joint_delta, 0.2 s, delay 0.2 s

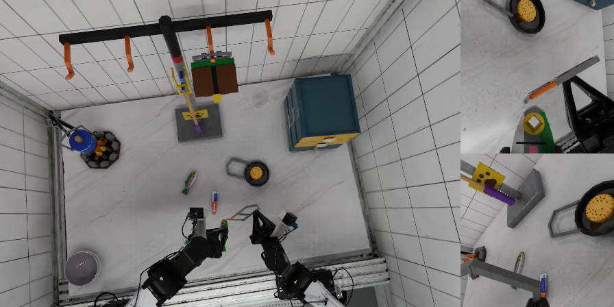R joints 42 50 13 15 25 65, 266 -162 140, 90 25 -35, -13 -63 -77, 4. L joints -54 84 66 -27 4 -58, 231 -43 203, 35 -62 -70, -10 -77 63, 27. Camera 283 -74 1164, 19 -3 -98, -14 -99 0

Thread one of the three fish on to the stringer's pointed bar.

R500500500500500500496 L502540523494499501490
